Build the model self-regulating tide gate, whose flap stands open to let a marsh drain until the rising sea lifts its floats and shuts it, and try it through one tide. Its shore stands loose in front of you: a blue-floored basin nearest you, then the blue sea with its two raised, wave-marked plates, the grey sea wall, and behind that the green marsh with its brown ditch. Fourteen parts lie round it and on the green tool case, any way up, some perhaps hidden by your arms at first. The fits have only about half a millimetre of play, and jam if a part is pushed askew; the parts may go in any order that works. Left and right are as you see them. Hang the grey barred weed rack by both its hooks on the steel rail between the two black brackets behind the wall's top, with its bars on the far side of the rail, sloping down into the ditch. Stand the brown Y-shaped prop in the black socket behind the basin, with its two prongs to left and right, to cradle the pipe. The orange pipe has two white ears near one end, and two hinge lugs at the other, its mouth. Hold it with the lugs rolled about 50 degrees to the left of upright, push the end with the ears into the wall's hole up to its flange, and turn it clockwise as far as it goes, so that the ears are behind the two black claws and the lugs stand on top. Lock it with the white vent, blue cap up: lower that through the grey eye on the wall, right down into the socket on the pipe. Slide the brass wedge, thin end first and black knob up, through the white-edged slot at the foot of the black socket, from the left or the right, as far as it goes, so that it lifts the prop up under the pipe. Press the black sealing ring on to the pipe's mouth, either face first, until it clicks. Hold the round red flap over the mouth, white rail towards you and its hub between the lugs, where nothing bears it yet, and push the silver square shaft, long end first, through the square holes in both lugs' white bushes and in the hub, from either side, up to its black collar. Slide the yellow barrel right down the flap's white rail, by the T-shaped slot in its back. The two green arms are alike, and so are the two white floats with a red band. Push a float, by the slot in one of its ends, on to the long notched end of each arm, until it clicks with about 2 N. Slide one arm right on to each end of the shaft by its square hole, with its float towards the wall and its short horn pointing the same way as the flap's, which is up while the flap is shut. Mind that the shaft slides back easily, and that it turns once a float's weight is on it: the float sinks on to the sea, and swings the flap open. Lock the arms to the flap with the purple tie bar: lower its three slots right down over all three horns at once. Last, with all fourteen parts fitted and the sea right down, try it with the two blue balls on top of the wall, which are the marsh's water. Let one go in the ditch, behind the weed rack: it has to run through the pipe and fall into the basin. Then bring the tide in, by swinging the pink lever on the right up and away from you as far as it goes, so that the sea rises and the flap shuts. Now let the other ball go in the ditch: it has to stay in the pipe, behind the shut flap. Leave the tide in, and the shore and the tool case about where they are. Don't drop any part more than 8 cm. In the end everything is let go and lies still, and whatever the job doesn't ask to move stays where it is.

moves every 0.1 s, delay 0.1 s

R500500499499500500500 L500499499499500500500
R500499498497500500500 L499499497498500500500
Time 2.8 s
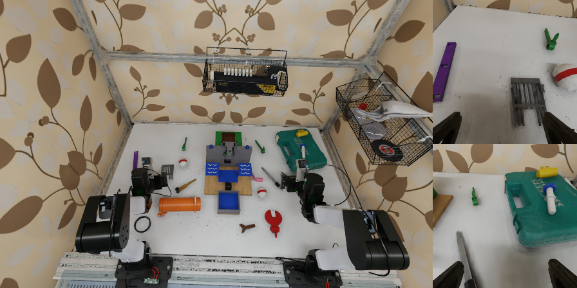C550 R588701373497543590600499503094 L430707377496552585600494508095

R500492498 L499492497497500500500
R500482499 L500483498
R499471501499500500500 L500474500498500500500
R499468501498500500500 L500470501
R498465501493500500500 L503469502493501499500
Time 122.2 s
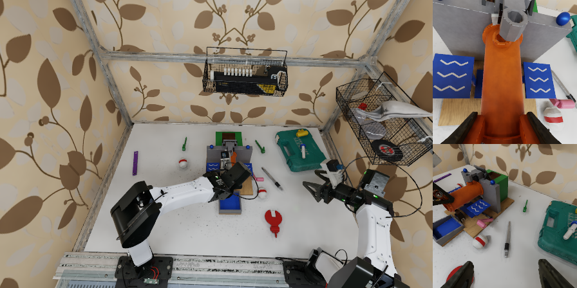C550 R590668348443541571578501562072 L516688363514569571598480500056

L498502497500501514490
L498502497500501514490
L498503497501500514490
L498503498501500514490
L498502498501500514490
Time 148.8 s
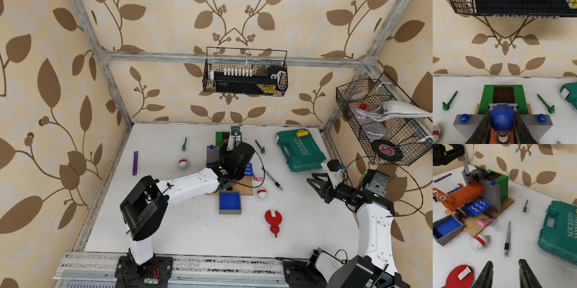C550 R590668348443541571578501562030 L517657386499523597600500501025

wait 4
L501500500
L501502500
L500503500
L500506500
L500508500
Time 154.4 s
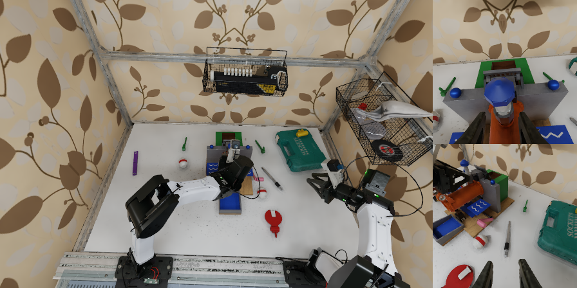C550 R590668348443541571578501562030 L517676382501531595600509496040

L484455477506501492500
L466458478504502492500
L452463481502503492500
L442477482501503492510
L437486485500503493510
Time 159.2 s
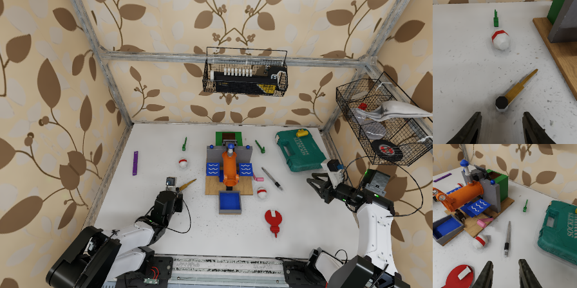C550 R590668348443541571578501562030 L457708355508550586599500490049

L501504507503500498500
L500504508503500498500
L500505508503501499500
L500504510503501499500
L501501512503500499500
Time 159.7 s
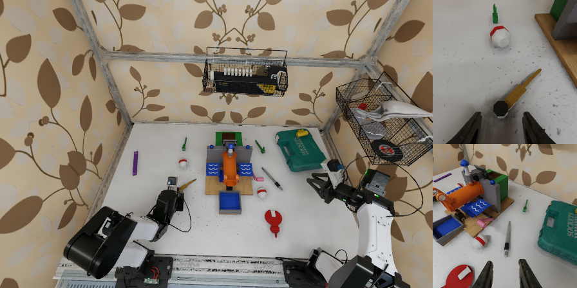C550 R590668348443541571578501562030 L458712358508551586599500490049

L502500512503500499500
L502500513503500498500
L500502509
L499503506501500499500
L500500503
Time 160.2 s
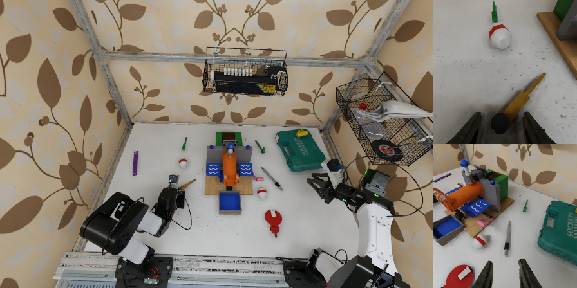C550 R590668348443541571578501562030 L458715361508551586600500490049

L500498502
hold
hold
hold
hold
hold
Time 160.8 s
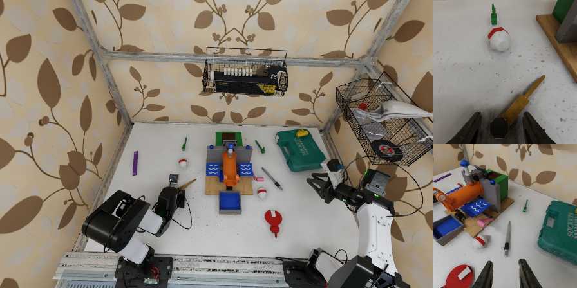C550 R590668348443541571578501562030 L458714362509550586599500490049

L499502499
L499502498
L499502498
L499502498
L499502498
L499502498
L499502498500500501460
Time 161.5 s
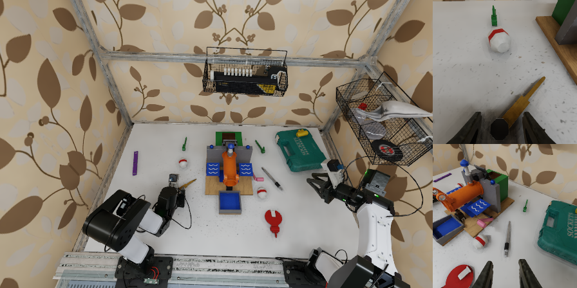C550 R590668348443541571578501562030 L458714362509549587599499490049

L499501499500500500460
L500501500500500500470
L500501500500500500483
L500500500500500500483
L500500500499500500483
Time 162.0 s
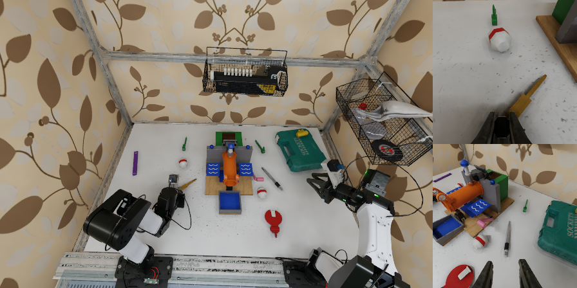C550 R590668348443541571578501562030 L458714362509549587599500490018

hold
hold
hold
hold
hold
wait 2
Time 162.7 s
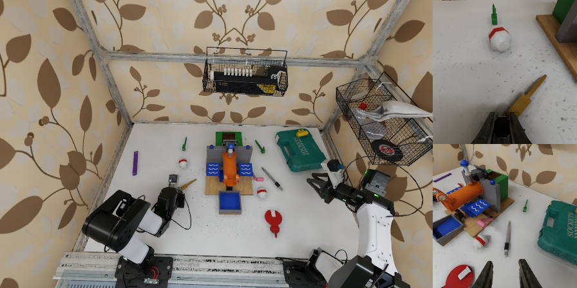C550 R590668348443541571578501562030 L458714362509549586599500490018

hold
L501501499
L501501498499500500490
L501499498
L501496498
L501494498499501501490
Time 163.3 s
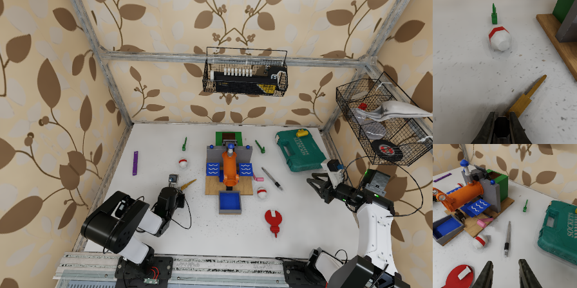C550 R590668348443541571578501562030 L458714362509550586599500490018

L502491499
L501488500499501500490
L501484501
L503479500501502499490
L504477499502503498490
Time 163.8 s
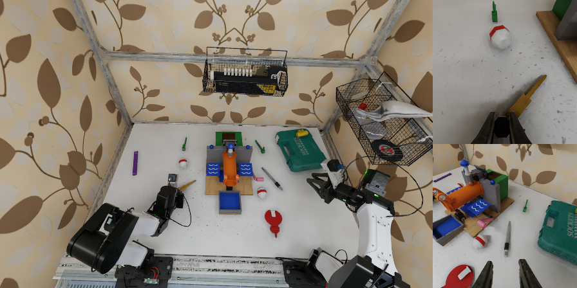C550 R590668348443541571578501562030 L457712360509553584599500489018

L506474496503506497490
L508473495503509496490
L511473496505512496490
L514475498505514496490
L516482501505515497490
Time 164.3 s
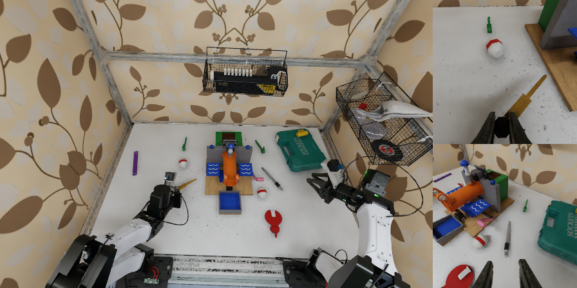C550 R590668348443541571578501562030 L458703357517551584598496482018

L517484504506516498490
L518486508507516499490
L519487511508516499490
L520487516509516500490
L521484520511517500490
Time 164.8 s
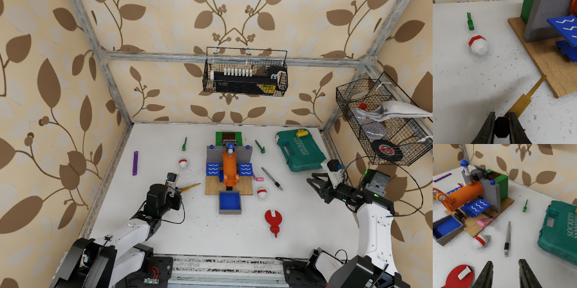C550 R590668348443541571578501562030 L461705356531554578594494467018

L522483523512517500490
L523485524513517500490
L525487523512516500490
L525489521511515500490
L524487519512513499490
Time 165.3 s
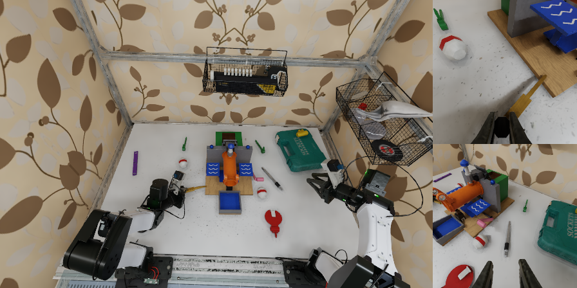C550 R590668348443541571578501562030 L467710360543556571587495452018

L524486517511512499490
L523487515511511499490
L523488513510511499490
L524490510509511499490
L524491508508510499490
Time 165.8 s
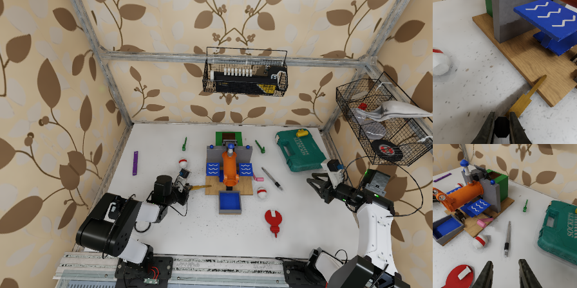C550 R590668348443541571578501562030 L472711363550554568582497443018

L526493505507511499490
L526494504506511499490
L527495502505511499490
L528495499505510499490
L525495498505509499490
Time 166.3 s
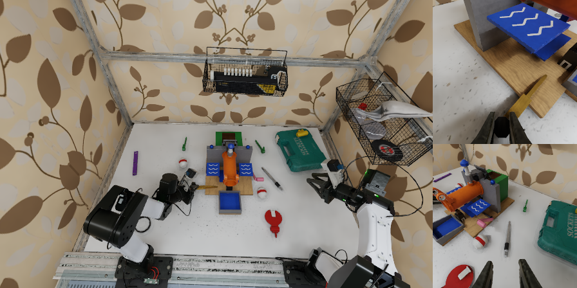C550 R590668348443541571578501562030 L480711364557552564575498434018

L521495499504508499490
L514495501504505499490
L510495502504504499490
L508495502504503499490
L507495502503503499490
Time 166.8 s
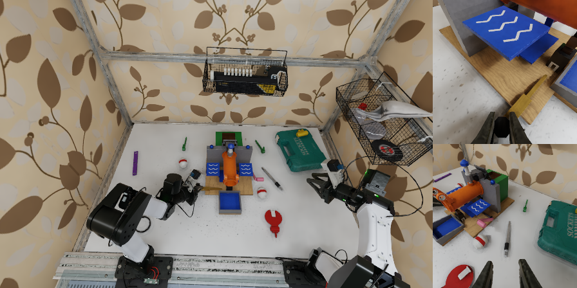C550 R590668348443541571578501562030 L484711363560552561572499431018

L507495502503503499490
L507495502503503499490
L507495502503503499490
L505495502503502499490
L503495502503501499490
L502496502
L501496502
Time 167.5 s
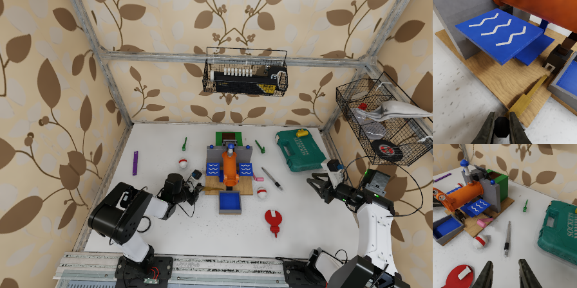C550 R590668348443541571578501562030 L485711363562551560570500429018

L501498501
hold
hold
hold
hold
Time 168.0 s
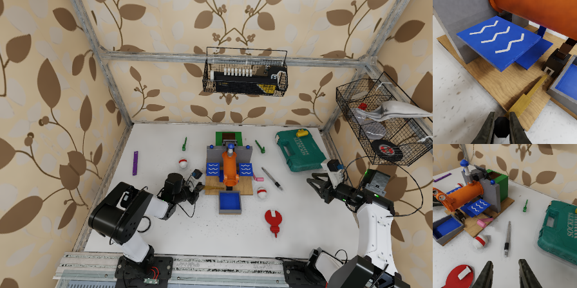C550 R590668348443541571578501562030 L486710364562549561570501429018

L499501499
L499501500
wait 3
L500502500
L502502501499498500490
L505503500
L506502501499499500490
L504500502
L501498504
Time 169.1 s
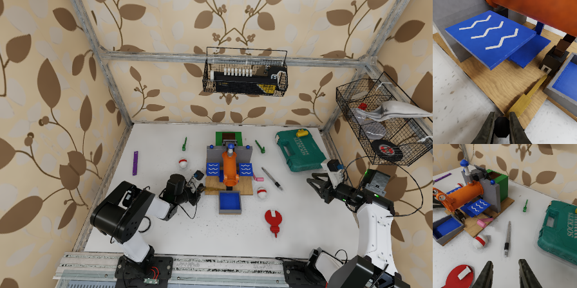C550 R590668348443541571578501562030 L488711362562550560570500428018

L500498504
L500498504
L500498504
L500498504
L500498503
L500498502
L500498501
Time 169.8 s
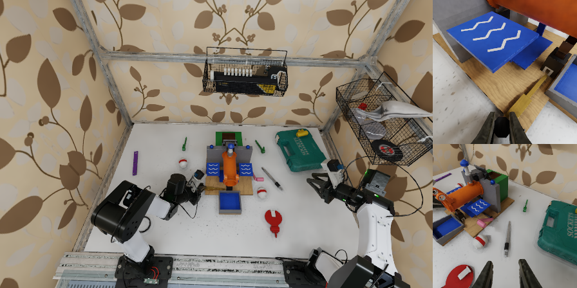C550 R590668348443541571578501562030 L488711363561550561570500429018

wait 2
L501499501
L501499501
L503499501
L504500500
L505500500
L505501500
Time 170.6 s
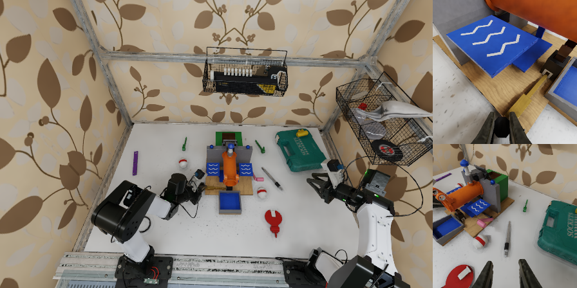C550 R590668348443541571578501562030 L489711363562550561570500429018

L505501500
L505502500
L506502499
L506502499
L504501499
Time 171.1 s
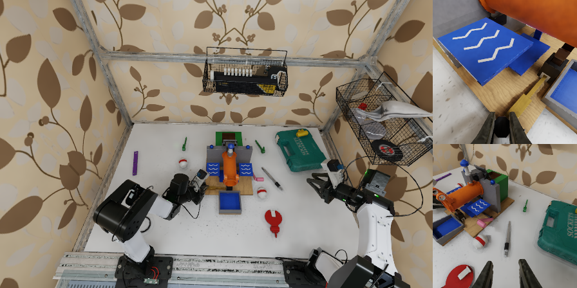C550 R590668348443541571578501562030 L491711364561550561571500429018

L504500500
L502501499
L502501499
hold
hold
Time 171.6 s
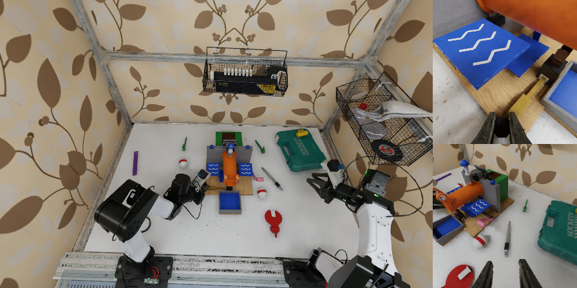C550 R590668348443541571578501562030 L492711363561550561571500429018

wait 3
L501500500
L502499500500500499490
L505500500
L508500500
L511499501
L513499500
L513499500
L512500500
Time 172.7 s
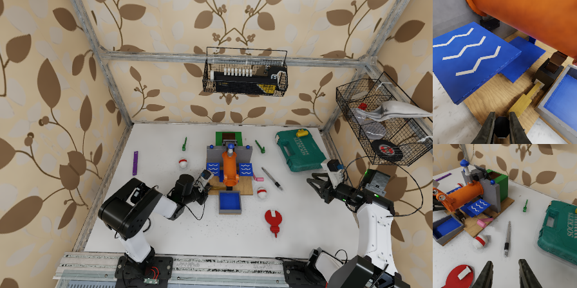C550 R590668348443541571578501562030 L496711363562549561571500429018

L512500500
L513499500
L512499500
L511498500
L510498500
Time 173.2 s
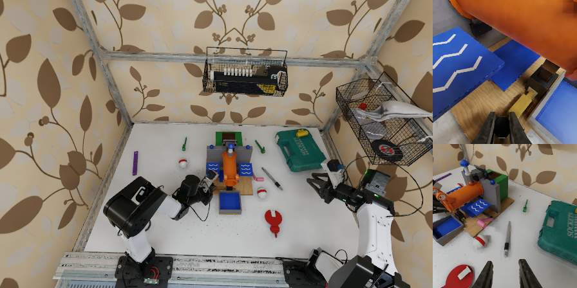C550 R590668348443541571578501562030 L500711363561550562571501430018

L509498500
L507498500
L506498500
L504498500
L503499500
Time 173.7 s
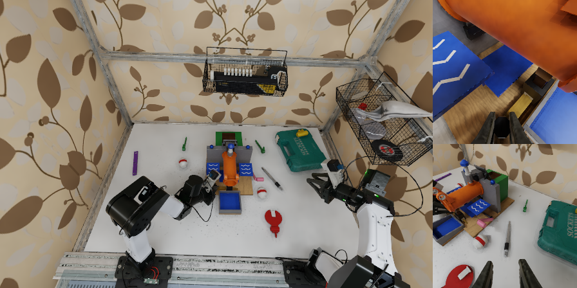C550 R590668348443541571578501562030 L502711363561550562571501430018

L503498500
L502498500
L502498500
L502499500
L502498500
L502498500
L502498500
L502498500
L502498500
L501498500
L501498500
L501499500500501499514
L501499500500501500505
L501499500500501500514
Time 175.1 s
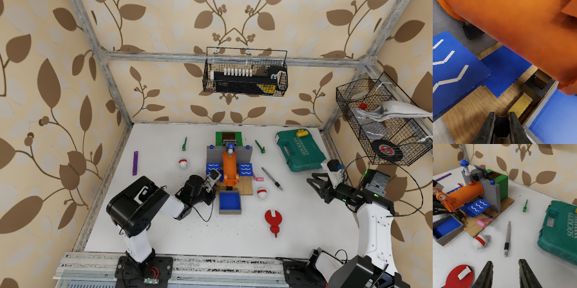C550 R590668348443541571578501562030 L503711364562549562571500429022

L496505498499499501507
L490507495498498502506
L487506494498498503500
L482502488498498503500
L479497484498498503500
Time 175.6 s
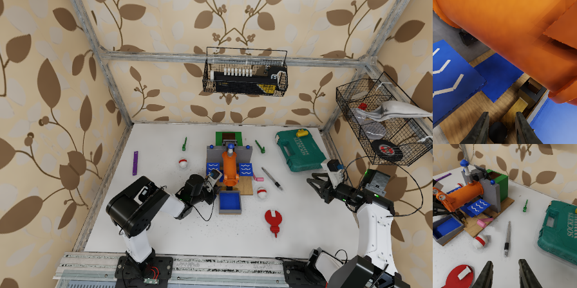C550 R590668348443541571578501562030 L504710363563548561570499428032

L475496483496497504500
L472499485495496505500
L469505489493493506500
L467511490491492508500
L465514493489491509500
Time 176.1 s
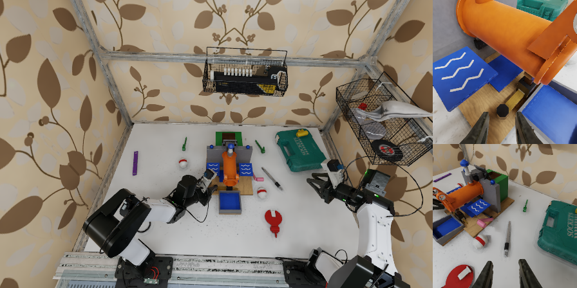C550 R590668348443541571578501562030 L498703359562547563572499430032

L463515495487490510500
L461517496486489511515
L461517497485488511515
L459515497485487511521
L457514496484487511514
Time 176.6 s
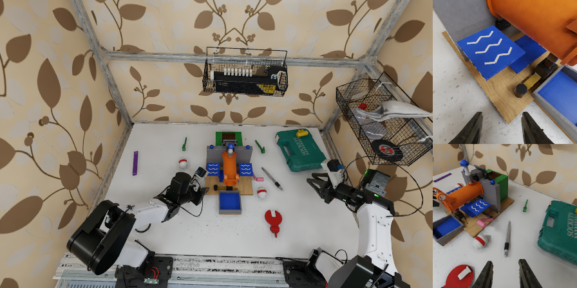C550 R590668348443541571578501562030 L488703359552558563578498438050

L453515493482486512522
L451515490480485512515
L444517482476484514522
L439519475472482515515
L430518465466479515512
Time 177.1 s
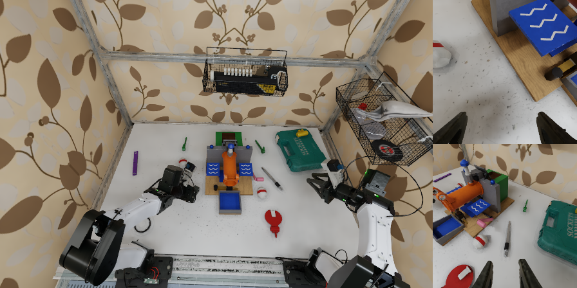C550 R590668348443541571578501562030 L472704360535574558588497452085

L425517455461478516505
L422512442457476514500
L424508431453475513500
L431504420450475510500
L438501412447476507500
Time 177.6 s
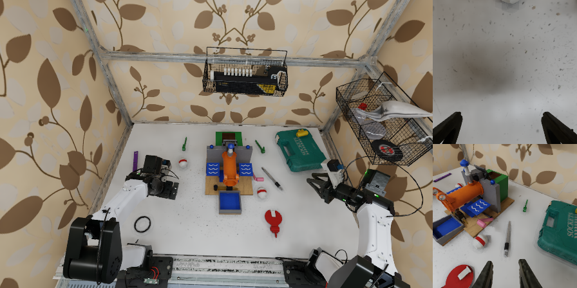C550 R590668348443541571578501562030 L445703352509594533599496484093

L449502412449477503500
L459502416453479501500
L475505429462485499500
L485506442470490498500
L494503459479495499500
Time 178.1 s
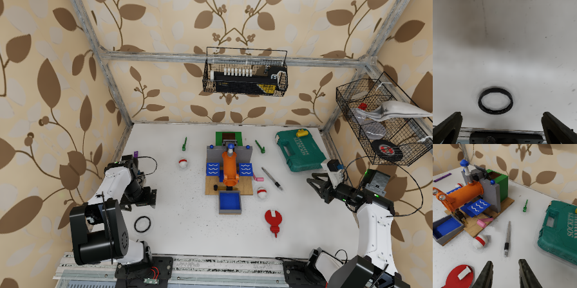C550 R590668348443541571578501562030 L426704333504600491599498516093

L498501469484498499500
L500499474487500500500
L500499475488500500500
L499499476488500500500
L500500477488500500500
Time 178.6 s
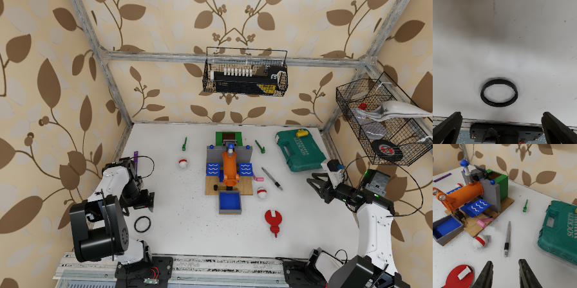C550 R590668348443541571578501562030 L425705329504599484598498518093

L500500479489500499500
L500499483492500499500
L501499488495500499500
L501499493
L501500496
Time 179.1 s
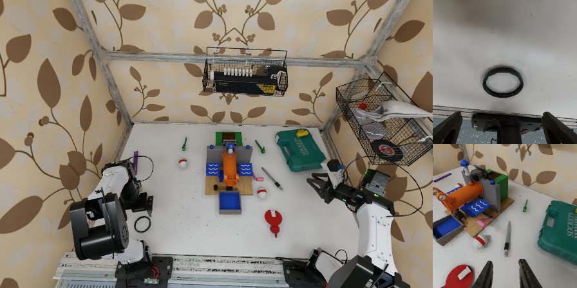C550 R590668348443541571578501562030 L425705325504597476598500519093

L501501498
hold
hold
hold
hold
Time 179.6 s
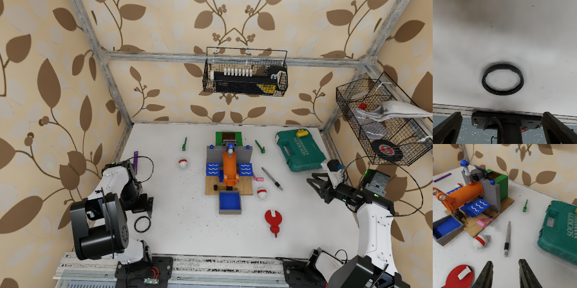C550 R590668348443541571578501562030 L425705324505596474598500519093

L500504503502501501500
L500508505503501501500
L499516505504502501500
L499522506504502502500
L499526505504502502500
L499527505504502502500
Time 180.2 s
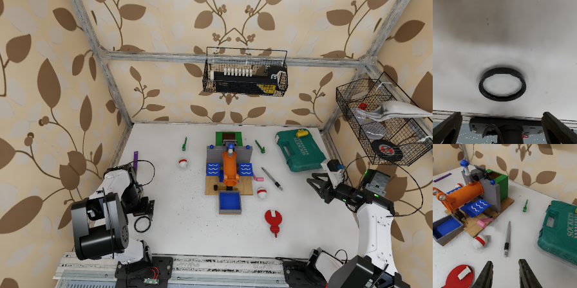C550 R590668348443541571578501562030 L425709322505597474598500518093

L498525504503501501500
L498523504503501501500
L498517504
L499513504502501501500
L499508505
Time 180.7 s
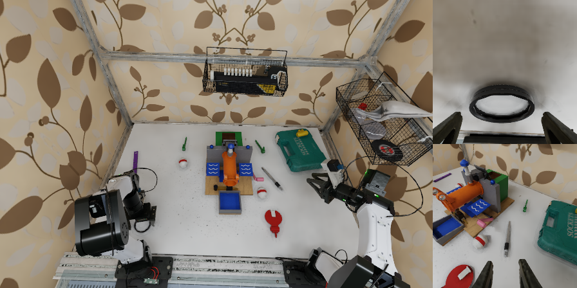C550 R590668348443541571578501562030 L426718320504597474599500517093

L498505506
L499503505
L499503504
L499502503
L499502503
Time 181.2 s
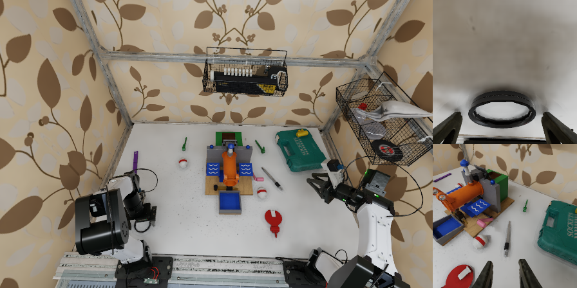C550 R590668348443541571578501562030 L426719321504597475599500517093

L499502503
L500502502
L500501502
L500501502
L500501502
L500501502
L499501502
L499501502
L500501502
L500501502
L500501502
L499501502501499500460
L500501502501500500460
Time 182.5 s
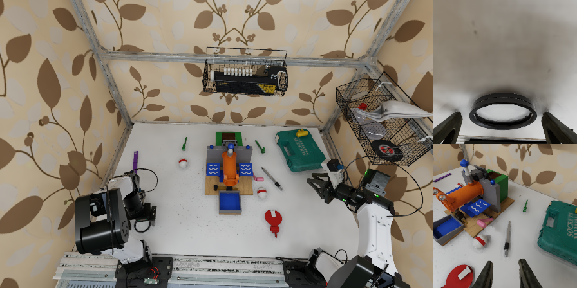C550 R590668348443541571578501562030 L425719321504597475599501517084

L500501501500500500460
L500501500500500500460
L500501500500499500460
L500501500500500500460
hold
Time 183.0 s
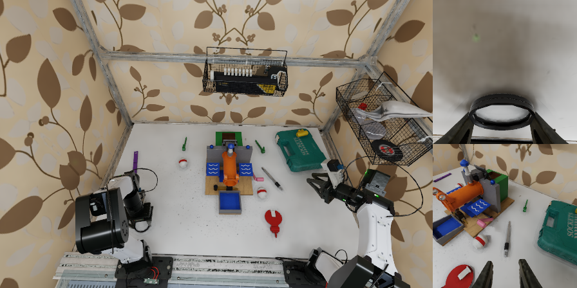C550 R590668348443541571578501562030 L425719321504597475599501517065

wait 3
L501498499
L502495497499500500490
L502487495498500500490
L502478493
L502467497502502506490
L500458502507503512490
L504461510516506518490
L507468515522507521490
L511482517523507519490
